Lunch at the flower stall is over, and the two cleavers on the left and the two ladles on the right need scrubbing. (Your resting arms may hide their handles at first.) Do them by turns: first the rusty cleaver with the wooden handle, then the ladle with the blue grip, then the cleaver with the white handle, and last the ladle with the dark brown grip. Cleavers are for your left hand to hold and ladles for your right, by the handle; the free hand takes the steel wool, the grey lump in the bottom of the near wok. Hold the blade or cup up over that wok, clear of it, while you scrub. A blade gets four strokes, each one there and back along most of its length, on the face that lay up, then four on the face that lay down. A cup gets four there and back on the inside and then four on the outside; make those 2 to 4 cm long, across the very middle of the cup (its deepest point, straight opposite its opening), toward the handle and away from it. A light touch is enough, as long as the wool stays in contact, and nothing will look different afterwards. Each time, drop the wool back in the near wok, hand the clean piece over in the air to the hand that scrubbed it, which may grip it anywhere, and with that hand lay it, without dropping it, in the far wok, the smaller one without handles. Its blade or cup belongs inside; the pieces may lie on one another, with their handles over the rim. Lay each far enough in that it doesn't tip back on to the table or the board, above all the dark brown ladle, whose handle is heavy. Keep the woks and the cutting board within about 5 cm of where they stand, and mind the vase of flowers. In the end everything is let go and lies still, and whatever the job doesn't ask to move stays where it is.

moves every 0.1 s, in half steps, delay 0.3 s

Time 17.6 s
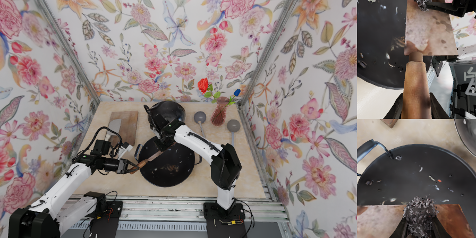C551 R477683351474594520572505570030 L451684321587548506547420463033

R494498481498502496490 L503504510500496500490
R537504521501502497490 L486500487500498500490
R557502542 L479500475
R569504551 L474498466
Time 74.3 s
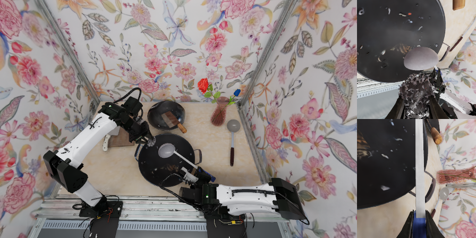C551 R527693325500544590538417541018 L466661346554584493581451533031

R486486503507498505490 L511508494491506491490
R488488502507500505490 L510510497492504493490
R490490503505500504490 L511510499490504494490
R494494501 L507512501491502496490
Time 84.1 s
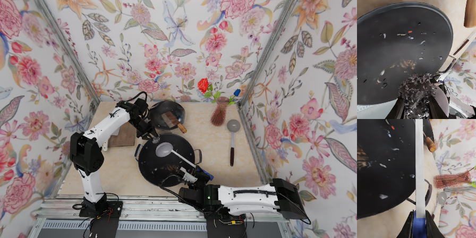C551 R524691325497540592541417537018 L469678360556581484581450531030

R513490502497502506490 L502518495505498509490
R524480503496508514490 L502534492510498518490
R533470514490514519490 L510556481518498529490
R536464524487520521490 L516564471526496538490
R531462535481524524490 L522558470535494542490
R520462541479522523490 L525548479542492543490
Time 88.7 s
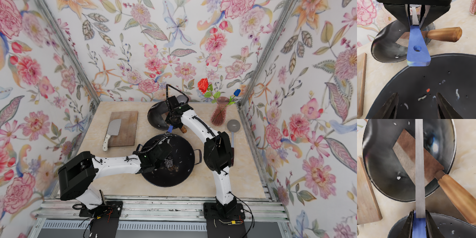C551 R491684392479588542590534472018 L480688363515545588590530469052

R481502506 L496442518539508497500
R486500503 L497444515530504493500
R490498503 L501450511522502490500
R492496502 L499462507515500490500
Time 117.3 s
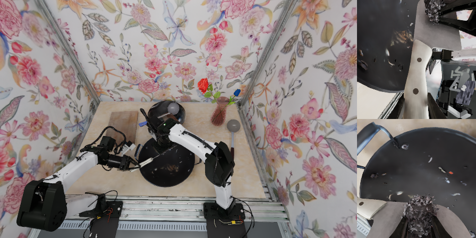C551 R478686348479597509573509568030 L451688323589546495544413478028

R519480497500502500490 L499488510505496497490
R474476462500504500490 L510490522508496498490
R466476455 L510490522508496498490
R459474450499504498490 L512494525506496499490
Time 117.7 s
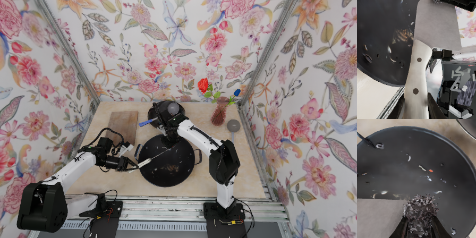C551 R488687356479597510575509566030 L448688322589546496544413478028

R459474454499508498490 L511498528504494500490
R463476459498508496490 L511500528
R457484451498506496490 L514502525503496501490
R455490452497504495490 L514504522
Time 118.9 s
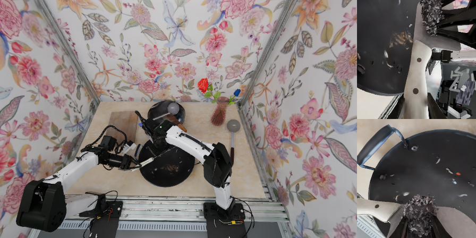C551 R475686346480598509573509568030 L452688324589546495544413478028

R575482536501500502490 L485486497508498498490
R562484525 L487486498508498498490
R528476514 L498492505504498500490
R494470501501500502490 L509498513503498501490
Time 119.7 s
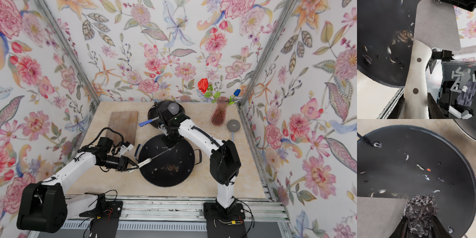C551 R488685356479597510574509567030 L449687323589546497544413477028

R547464495503500505490 L501508506476482511490
R559460483506500506490 L499506507471478514490
R567460463509498509490 L501498506470474512490
R565458457513498511490 L504490507471472509490
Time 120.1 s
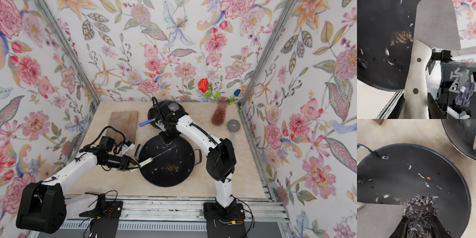C551 R486682360477597511573510567030 L451687323588546496545412483028

R561474457514498513490 L511480508474474503490
R549486464514498513490 L516478507477478499490
R532490480511498512490 L514484508483482498490
R520494487510498510490 L517482506487488493490
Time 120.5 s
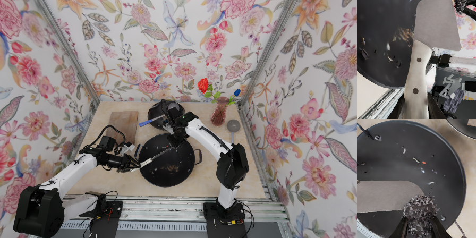C551 R496681353477597511573510568030 L452686323587548497548412499028

R514496492510500510490 L519478505492490490490
R515498490510500510490 L520478503494494489490
R514492492510500510490 L518478499496496489490
R509486500512500509490 L518480499499498489490
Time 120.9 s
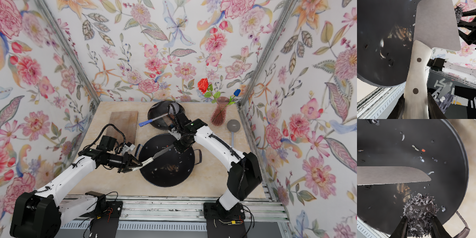C551 R502683347474596512572511568030 L454683323588547498547412511028

R504486503509500509490 L518482499501500490490
R504488503509500509490 L517482498503502489490
R504490500508500507490 L516482500503502489490
R506490499508500507490 L516482500503502489490
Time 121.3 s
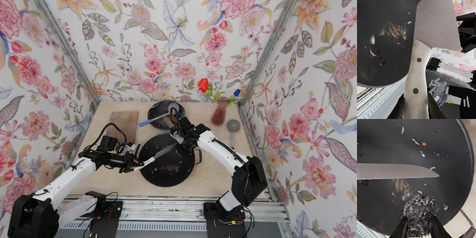C551 R504686345473595513572511569030 L457681322590543497543411516028

R504484503508502507490 L513486499504500491490
R502480504508502507490 L510488501505500493490
R503478505508502507490 L505492504506498494490
R503478505507502505490 L503492505507498496490
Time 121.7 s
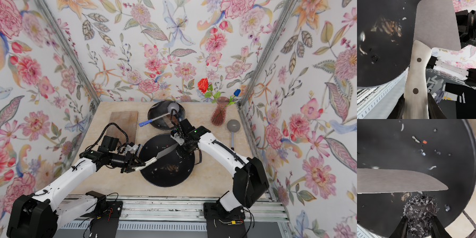C551 R505688344472595514571511569030 L459679321592540495540410517028

R505478504506502506490 L503494505508498498490
R502478504506502506490 L503494505508498498490
R502480504506502506490 L503496505508500498490
R501488502 L501498506
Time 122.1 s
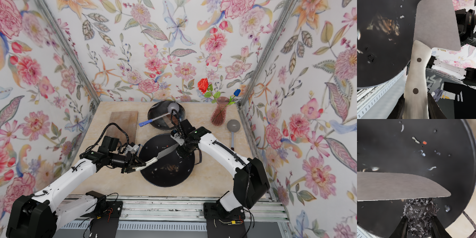C551 R505688344472595515571511569030 L459679321592538495539409517028

R501496502
hold
hold
hold
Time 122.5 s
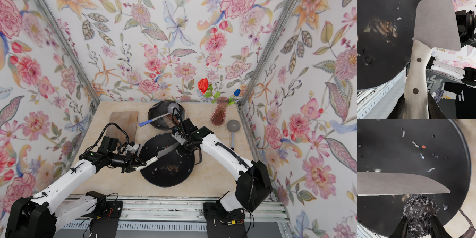C551 R505685345469594517571511569030 L460678322593537496538408515028

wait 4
R489504517
R481508536
R474506540 L500502496
R472496541 L500502491497502499490
R475486530505502502490 L496496484496502497490
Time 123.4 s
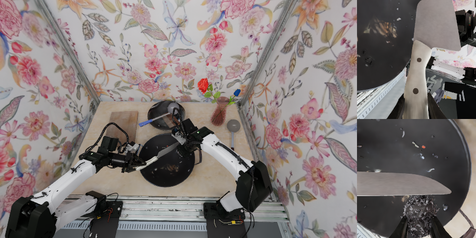C551 R505686345469594517572511569030 L460678322593537496538408514028

R477480524507504501490 L491490480496504497490
R464472501505506502490 L494490485496502497490
R445462483506506503490 L498490492498502496490
R429458466506504503490 L507496501496502497490
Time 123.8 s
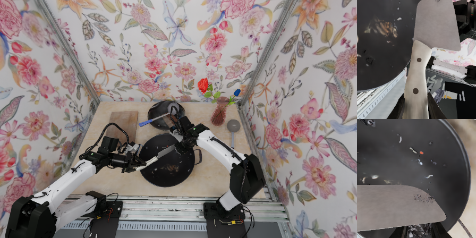C551 R502687349470594516572511568030 L460678322593537496538408514028

R426458461506506503490 L513504507495500498490
R439460472506508503490 L514506508
R440464474506506503490 L517508506
R436466471508504502490 L516508505494500501490
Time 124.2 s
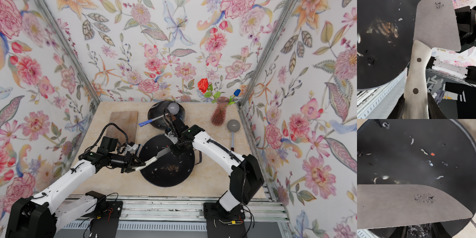C551 R495684343470594515571512569030 L459679322593538496538408514028

R440472478508504502490 L514508504495500503490
R478484514509500504490 L501500490494502501490
R521496555513500507490 L492490477495504498490
R525498557513500507490 L491490475
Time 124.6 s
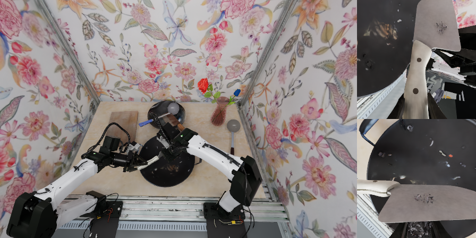C551 R486681335469594514570512570030 L461680323593537495537408514028

R532502562515498506490 L489484472
R530496563516494507490 L487480473498504496490
R528494562516494507490 L488478475498504496490
R538502568515498506490 L489474476499504494490
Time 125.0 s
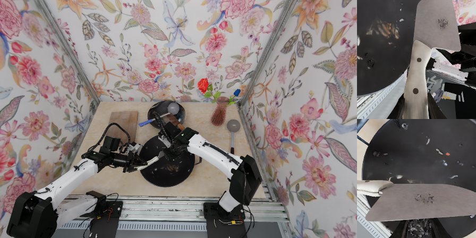C551 R491683339471595514572512569030 L460680322592538495538409515028

R536510565511498503490 L490472478501506493490
R532516558508498502490 L493470479501506493490
R496494525508500502490 L503476489499504494490
R459476493509502504490 L513482502497504495490
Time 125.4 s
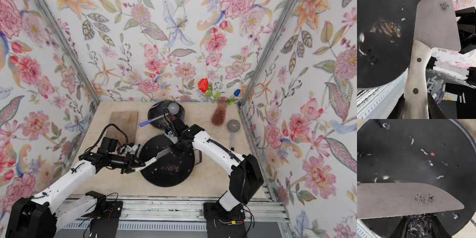C551 R498685346470594515572512568030 L458680321592539497539409515028

R447470479507502505490 L516486507
R441462471507504505490 L519490510
R438454470509506504490 L519492510
R442452473510506506490 L518490508
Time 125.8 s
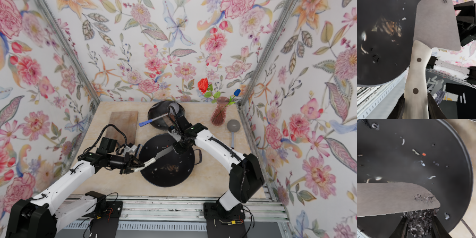C551 R498686346470594515572512568030 L458680321592539496539409515028

R436454471510504506490 L517494506496500497490
R433460470509504504490 L519498505
R440464478509504504490 L516502505
R478478514510500506490 L502498492496502500490
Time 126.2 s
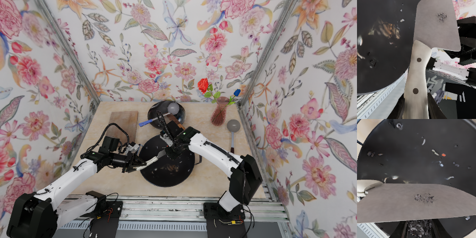C551 R489683339470594514571513569030 L460680323592538496538409514028

R521496555513500507490 L491492475495504498490
R525500557512500505490 L489492476495504498490
R532502562514498504490 L489486472496504497490
R530496563516494507490 L489482472498504496490
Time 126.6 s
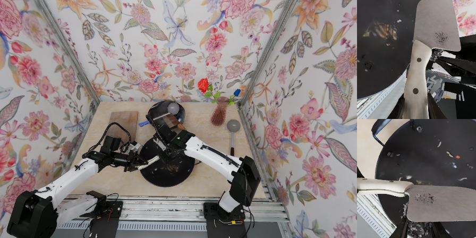C551 R486681335469594513570513570030 L461680323593537496538408515028

R529498561516494507490 L489480472498504496490
R537506567514498504490 L488478475497504495490
R536510565511498503490 L489476476497504495490
R530512559508498502490 L490474478497506495490
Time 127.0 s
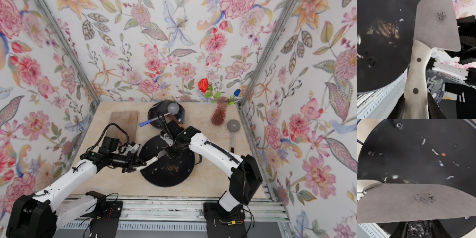C551 R493684342470594514571513569030 L460679322592538496538409514028

R497494527509500504490 L501480490497504495490
R461476492509502504490 L512486500497504495490
R449470478507502505490 L515488506497502495490
R440462469507504505490 L518494508497502495490
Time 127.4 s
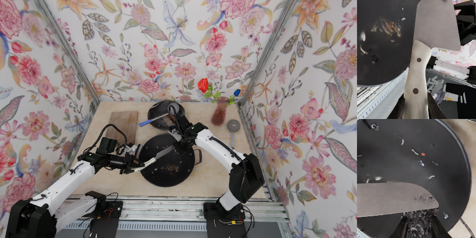C551 R501685349471594516574512567030 L458679321592539497539409515028

R440454469509506504490 L519496510
R443452472510506506490 L518500508
R437456469510504506490 L517504506495502498490
R435462470509504504490 L516506505493502499490
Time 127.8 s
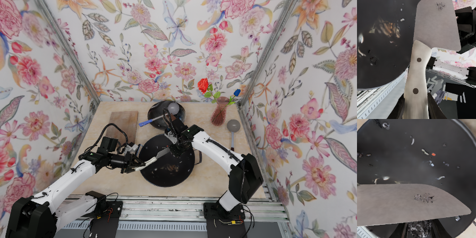C551 R495685344470594515572512568030 L459679322592538497538409514028

R440464478509502504490 L514506504494500501490
R479474516510500506490 L503496489496502500490
R521492555512500505490 L491488475496504497490
R524498555512500505490 L491488475
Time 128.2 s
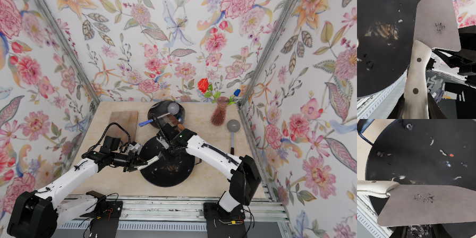C551 R486682335469594514570512570030 L461680323593537495538409515028

R532504562514498504490 L488484470496504497490
R532502562515494506490 L488482470496506497490
R529498561516494507490 L489480472497504495490
R536504569515498506490 L490476474497504495490
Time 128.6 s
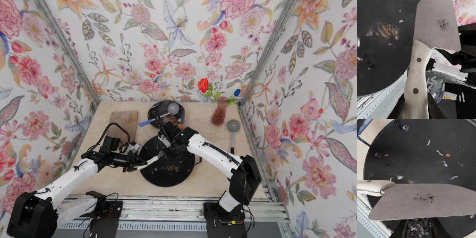C551 R490683339471595514571512569030 L460680323592538496538409515028

R535510568512498505490 L492470477499504494490
R530512559508498502490 L493472479499506494490
R497492527509500504490 L501480490497504495490
R459474493509502504490 L512486500497504495490
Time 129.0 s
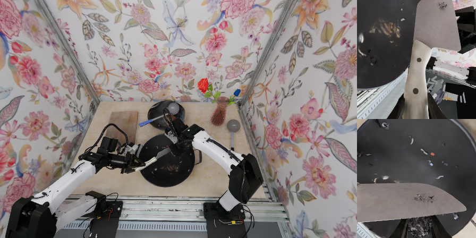C551 R497685346470594515572512568030 L458679321592539497539409515028

R447466479509502504490 L515488506497502495490
R438458470510504506490 L518492508497502495490
R438450470510506506490 L519496510
R444450474510506506490 L518498508
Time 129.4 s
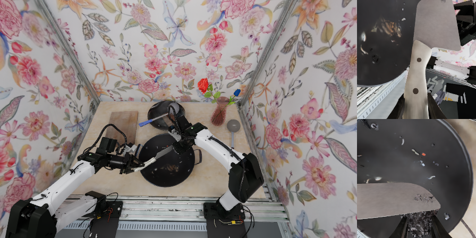C551 R499686347471594515573512568030 L458679321592539497539409515028

R438454470510504506490 L517504506495502498490
R432460469509504504490 L516506505493502499490
R439464477509502504490 L513508502494502501490
R479476516510500506490 L502498487495502498490
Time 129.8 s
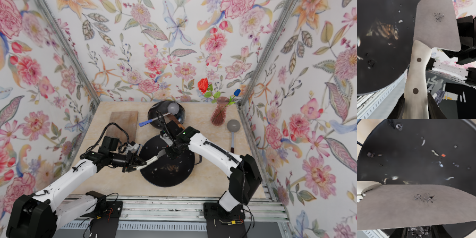C551 R489683339470594514571512569030 L460679323593538496538408513028

R521494555513500507490 L493488474
R525498557512500505490 L493488474
R530502563515498506490 L488486470495504498490
R530498566516494507490 L487490473495504498490
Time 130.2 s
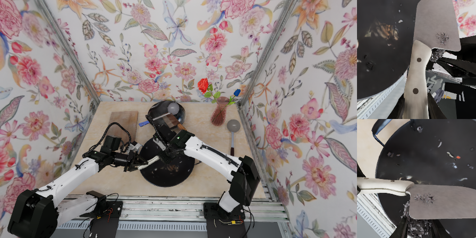C551 R485680334469594513569513571030 L461680324593538495538409514028

R529498564516494507490 L487490473492504498490
R537504571515498506490 L488480475495504496490
R534510566514496504490 L489474476499504494490
R528514560511496503490 L492472477499506494490
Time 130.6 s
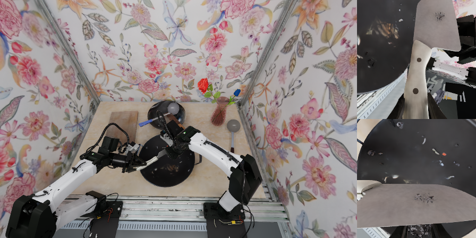C551 R493684342470595513571513569030 L460679322592538496538409514028

R515504528508496502490 L502480495500504496490
R499496498505496502490 L510490510499500498490
R491494487 L512490514
R499492482 L513490511
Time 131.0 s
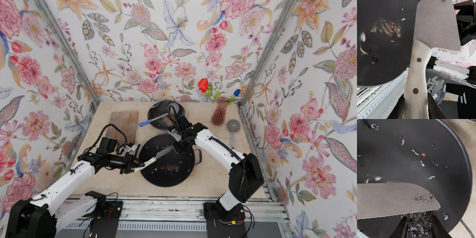C551 R502686350470594516573511567030 L458679321592539497539409514028

R511492483 L509492509499500498490
R515496482 L508494507
R517498486 L506496506
R511496491 L505494504
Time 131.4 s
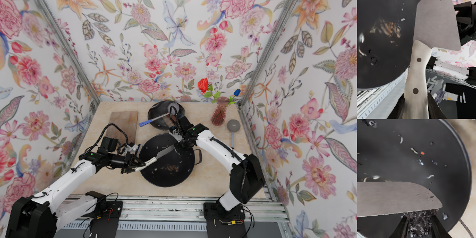C551 R502687348470594517572511568030 L459679322592539496539409514028

R511494494 L503494505
R510490492 L502494504
R511488491 L502496504
R513486491 L502496504
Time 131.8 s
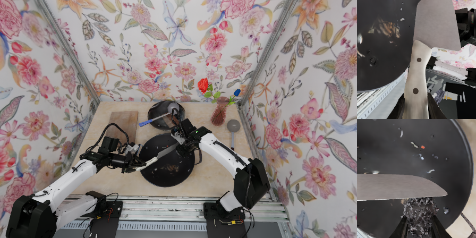C551 R504687346470594517572511568030 L459680322592539496539409515028

R511490491 L502496504
R509494491 L501496502
R506498490 L501496502
R504500491
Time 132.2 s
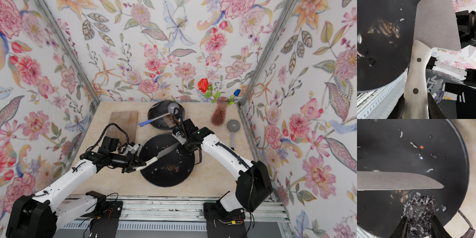C551 R506686345469593518572511568030 L460679322592538496539409515028

R504500491
R504498491
R503498494
R503498496
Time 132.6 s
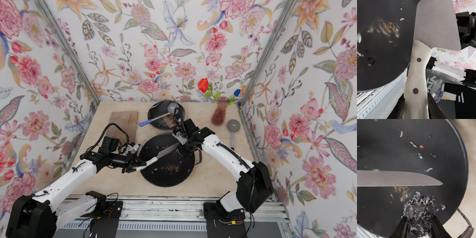C551 R506686345469593518572511569030 L460679322592538496538409516028

hold
hold
hold
hold
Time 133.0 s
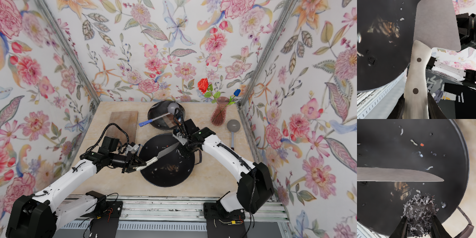C551 R507685344469594518571510569030 L460679322592538496538409516028

hold
R490506499499500498490 L493498513502492499490
R485514497500500496490 L485498522502484499490
R473528497498502492490 L476498536502472499490
R462542498498504488490 L468504545500462500490
R454560503497506481490 L466508551499458498490
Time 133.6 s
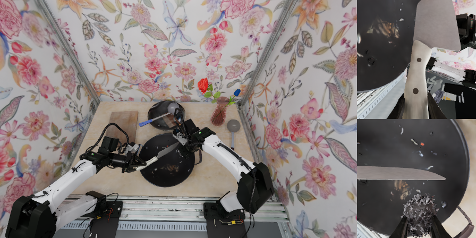C551 R506685344469594517571510570030 L460678323593538498538409516028

R448568510497508479490 L467510552498456496490
R445566517498508476490 L470504558501456493490
R440560524501510477490 L472498561505454493490
R439554529502510478490 L474490565507454492490
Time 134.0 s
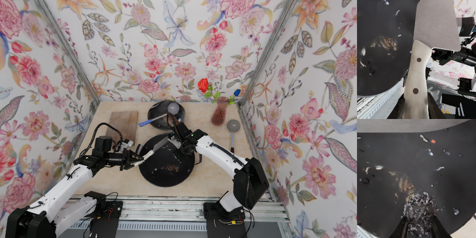C551 R501691341474596513569509571030 L456676328592536514534408518028

R439556527502508478490 L476486568510452490490
R449556524503508480490 L478484572512450489490
R456556520504508482490 L479484573512450489490
R476546515504508486490 L482482574512450489490
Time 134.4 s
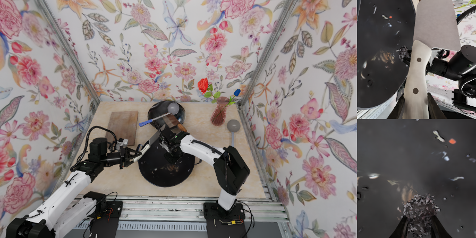C551 R491702341486599509570504571030 L453675335589532532526406523028

R488538516504508491490 L483478573514452488490
R494524515506506494490 L485480572516452487490
R494516515507506496490 L484482575516452487490
R497516511504506495535 L485482572516452487490
